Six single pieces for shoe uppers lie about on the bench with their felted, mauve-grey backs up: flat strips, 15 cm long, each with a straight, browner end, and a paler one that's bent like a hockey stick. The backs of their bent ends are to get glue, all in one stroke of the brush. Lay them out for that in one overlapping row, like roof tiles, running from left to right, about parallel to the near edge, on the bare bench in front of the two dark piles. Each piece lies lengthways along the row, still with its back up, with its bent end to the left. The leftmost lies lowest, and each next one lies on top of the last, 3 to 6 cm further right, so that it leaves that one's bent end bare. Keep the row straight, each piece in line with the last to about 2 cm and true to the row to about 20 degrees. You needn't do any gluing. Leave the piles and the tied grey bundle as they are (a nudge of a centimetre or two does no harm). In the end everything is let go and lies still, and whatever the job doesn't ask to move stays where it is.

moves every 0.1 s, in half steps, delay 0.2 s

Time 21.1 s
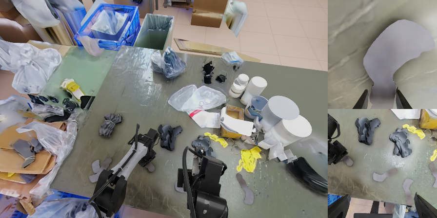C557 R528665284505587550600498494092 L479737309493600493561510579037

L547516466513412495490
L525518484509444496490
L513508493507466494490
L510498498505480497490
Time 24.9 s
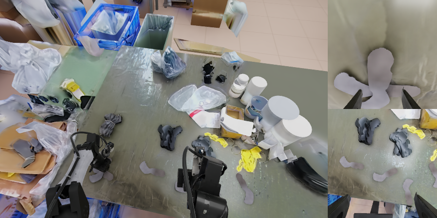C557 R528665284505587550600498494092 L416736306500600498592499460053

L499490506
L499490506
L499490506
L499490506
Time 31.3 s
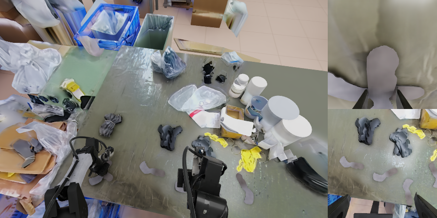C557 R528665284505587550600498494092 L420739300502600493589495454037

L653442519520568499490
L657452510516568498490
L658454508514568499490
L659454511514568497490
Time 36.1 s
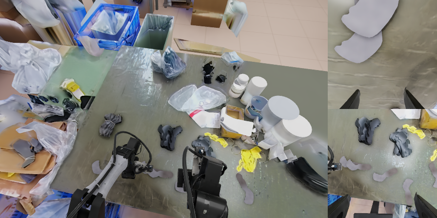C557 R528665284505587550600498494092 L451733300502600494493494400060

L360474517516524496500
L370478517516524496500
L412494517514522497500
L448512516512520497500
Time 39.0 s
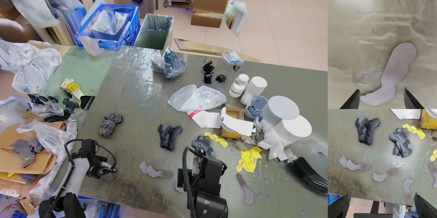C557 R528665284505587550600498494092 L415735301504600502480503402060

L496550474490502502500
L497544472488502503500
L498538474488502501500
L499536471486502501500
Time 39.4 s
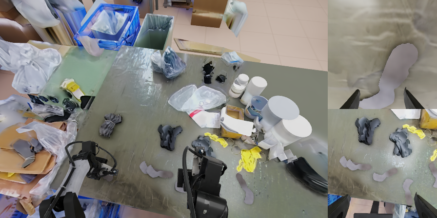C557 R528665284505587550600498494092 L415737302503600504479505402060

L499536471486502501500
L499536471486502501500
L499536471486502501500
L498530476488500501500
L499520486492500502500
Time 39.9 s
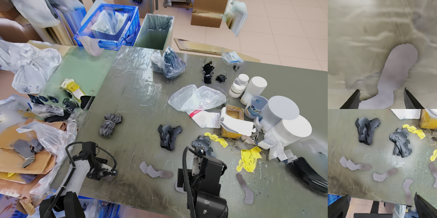C557 R528665284505587550600498494092 L415739300503600502479502402060

L499508494
L500504498
L500506498498500500482
L500508498498500500482
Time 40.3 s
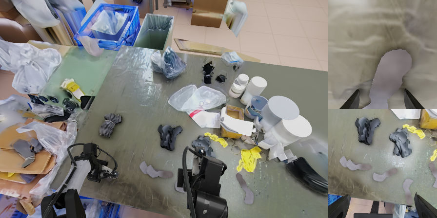C557 R528665284505587550600498494092 L415741299503600499479500402055

L501506496498500500477
L503504495498500499485
L503504495498500499490
L503504495498500499490
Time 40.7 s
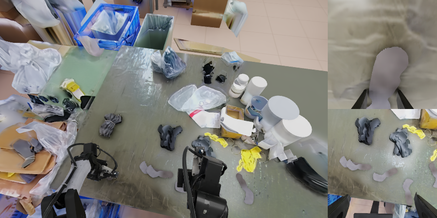C557 R528665284505587550600498494092 L415741299502600500479500402039

L503504495498500499490
L503504495
L503504493
L501504496
L503504495
L503504495
L501480498
L500454500500500500490
L534432504502498501490
L564414520511494502490
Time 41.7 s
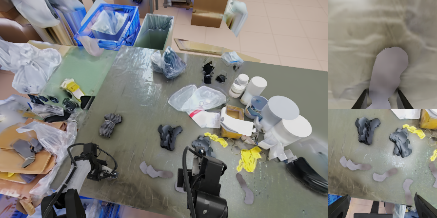C557 R528665284505587550600498494092 L415741296503600496479496402039

L607422528515488503490
L632440528517482502490
L646460519515476501490
L649466512512472499490
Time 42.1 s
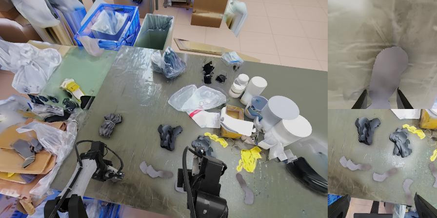C557 R528665284505587550600498494092 L429734296502600495477495403039

L650466509512470499490
L651466511510468498490
L651472513510468498490
L650482509506468499490
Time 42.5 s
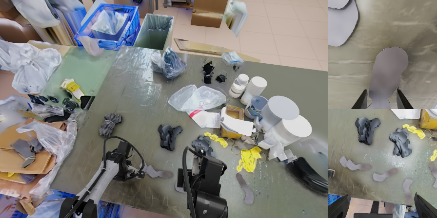C557 R528665284505587550600498494092 L455732296501600498483498402039

L653486505503468497490
L654484507503468497490
L656484506505468497490
L657484504505470497490
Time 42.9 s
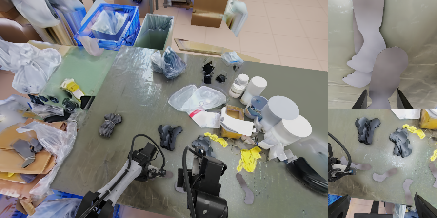C557 R528665284505587550600498494092 L479732296500600498491498400039

L640496502505472495490
L620506502505474495490
L577518502503478495490
L548522503501484496490
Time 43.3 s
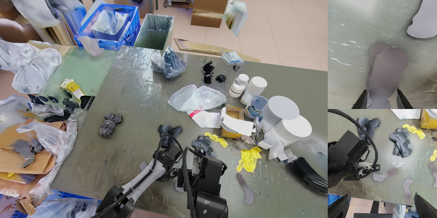C557 R528665284505587550600498494092 L502734295500600499501499400039

L528516504501490496490
L526508506503494495490
L524498505503496495490
L521494503503496495490
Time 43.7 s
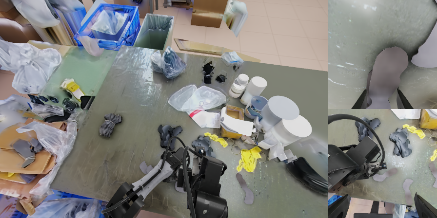C557 R528665284505587550600498494092 L505739295498600498506498400039

L521492503504498493490
L521490503504498493490
L518490500
L516490496
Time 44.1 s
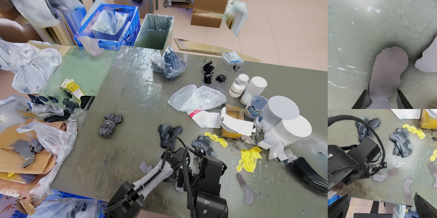C557 R528665284505587550600498494092 L506740296499600499507499400039

L516490498
L512490499
L511490502
L507490504
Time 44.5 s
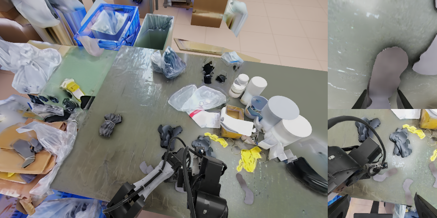C557 R528665284505587550600498494092 L507740295499600499508499400039

L507490504
L507490504
L505492505
L502494501
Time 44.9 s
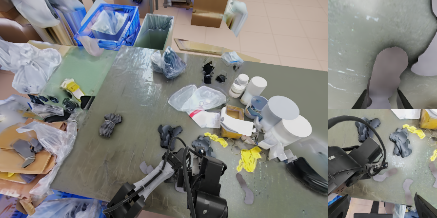C557 R528665284505587550600498494092 L507740295500600499508499400039

L500496502
hold
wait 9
L500496500500500500518
L500494500500500500518
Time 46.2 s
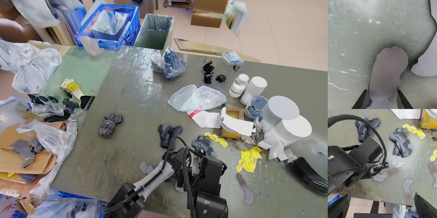C557 R528665284505587550600498494092 L508739295501600499508499400039

L500488500500500500511
L500484500
L498462500
L496444499
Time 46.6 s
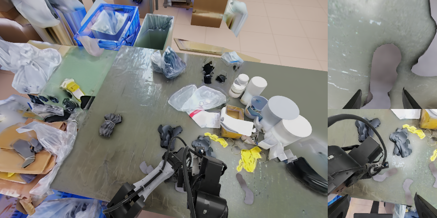C557 R528665284505587550600498494092 L508739296502600500508500400055

L471416499508484498500
L444398499514472497500
L408396493518454498500
L374412491516440500500
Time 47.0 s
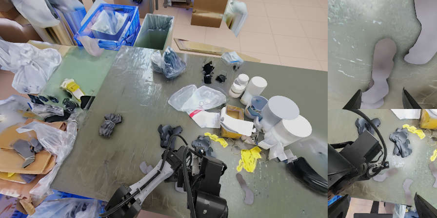C557 R528665284505587550600498494092 L507726295505600503511503401055

R502518500495508505468 L358430491515430503500
R504536501492516510468 L356438489513428501500
R509572502484530518486 L357438487512428499500
R513596501479544524500 L359436486512430497500
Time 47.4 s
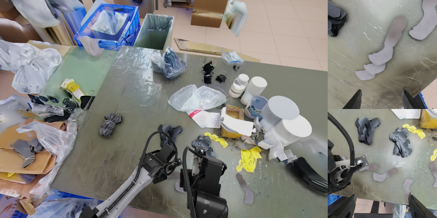C557 R528667284504587549600499493060 L489708295508598517542512410055

R518614500473554525500 L361438486513430495500
R520622499471562525500 L365440487513430493500
R522626499469566524500 L365442485510432489500
R524626496468570522500 L367442484509434487500
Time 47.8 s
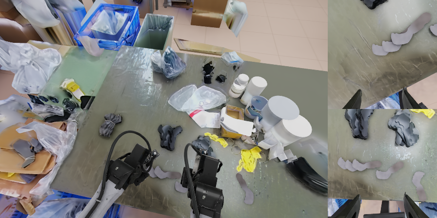C557 R529684285502593537595509472060 L468691294508595531572516433055

R524626496467572518500 L371442485508436484500
R523626494469572516500 L378434488509438479500
R525624494468574512500 L389430493512444474500
R525624492467574510500 L400432495512450474500
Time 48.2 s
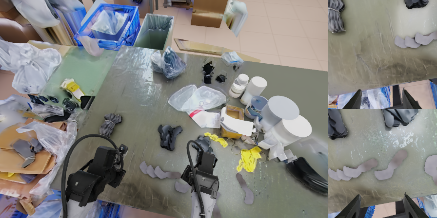C557 R531704286500598520580512441060 L444679292503591541593513465055

R522620491468568505500 L425450495509462477500
R520618487472562503500 L446464496506472480500
R517596486479546499500 L475486498499486486500
R513578485485532497500 L490500500496494491500
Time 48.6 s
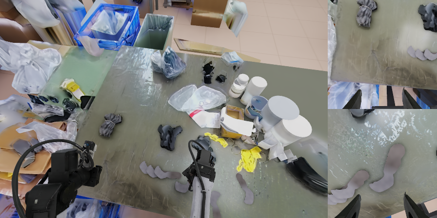C557 R534724287499600505557505418060 L429667291501586551599504490055

R511546485489520496500 L499510502494498493500
R509524486491514498500 L497512503493498496500
R509514487493508497500 L497514503491498498500
R510510489495506497500 L497514503491498498500
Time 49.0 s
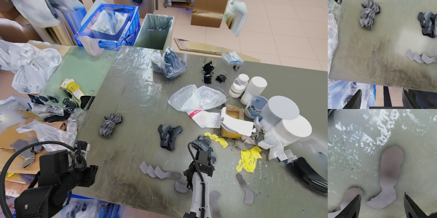C557 R535732287499600500547501412060 L428665291504585552600501492055

R508512490495504497500 L495512505493498497500
R508512490495504497500 L495510505496498499500
R506510490495504497500 L499506502
R504506493
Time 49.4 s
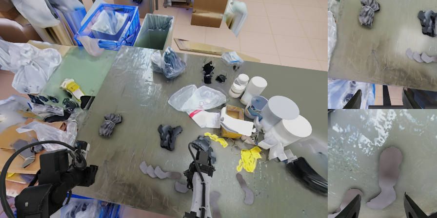C557 R535733286499600499545500411060 L428666291504587550600500493055

R503504497
hold
hold
hold
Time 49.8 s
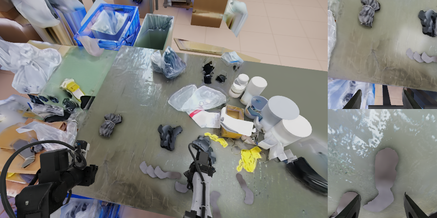C557 R536733286500600498545498410060 L428666291504587550600500493055

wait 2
R496516493
R495534487
R494542485
R496542491
R497526497
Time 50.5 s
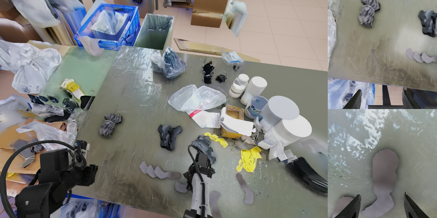C557 R535738284501600499544499410060 L428666291504587550600499493055

R499512496
R500506498
R499506496
R499506496
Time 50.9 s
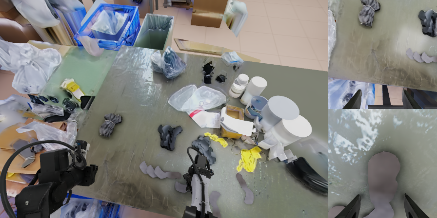C557 R535741284501600499544499410060 L428666291504587550600499493055

R497504497
R497506497
R499506496
R499506496498500500481
R497508497498500500481
R496506501500500502477
R492504502501500504485
R492504500499500504491
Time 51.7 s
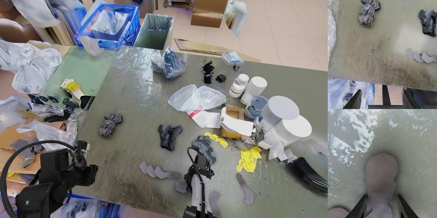C557 R536741284502600498544497410037 L428667291504587550600499493055

R492504500499500504491
R492504500499500504491
R492504500
R492504500
R492504502
R492504502
R492504502
R496478501500500502490
R500450500500500500490
R467430524502528500490
R441412561512556497490
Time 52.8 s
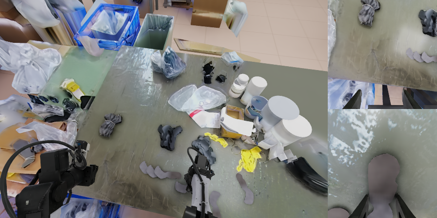C557 R535740281501600494544494410037 L428667291504587550600499493055

R419436583517574494490
R410468579516586496490
R434500553510572500490
R461520534507552503490
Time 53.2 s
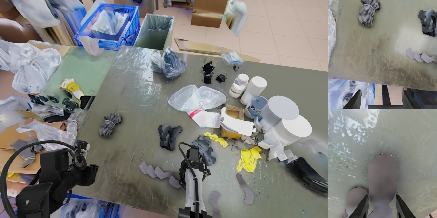C557 R525733289502600495518495402037 L428667291504587550600499493055

R483520523505532503490
R486516511503516503490
R486510503501506504490
R485504499
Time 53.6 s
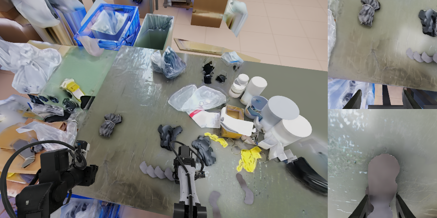C557 R522737294502600497496497400037 L428667291504587550600499493055

R486498501
R486498501
R486496503
R486496503
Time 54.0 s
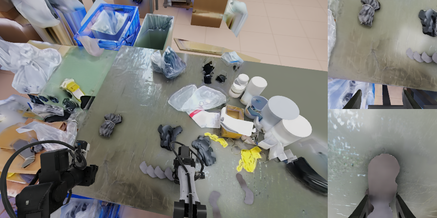C557 R522738293501600497494497400037 L428667291504587550600499493055

R490496502
R494496501
R496496501
hold
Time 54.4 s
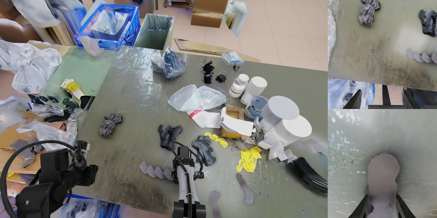C557 R520738293500600497495497400037 L428667291504587550600499493055

hold
hold
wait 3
R502496501502500500518
R502494501502500500518
